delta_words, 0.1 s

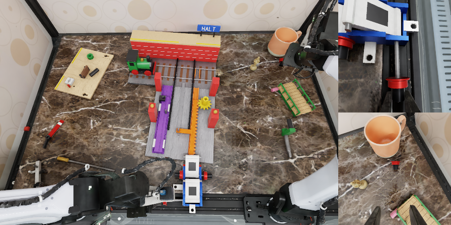R 415 553 463, 24 79 57, 92 0 -39, 39. L -56 673 28, 58 81 -6, 1 -8 -100, 16. Camera 702, -2 90 44, 100 3 0

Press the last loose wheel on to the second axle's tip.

R right 14 down 25 away 24 tipaway 1 ccw 1 tipright 1 close 1 L right 1 up 1 away 1 ccw 1 close 16
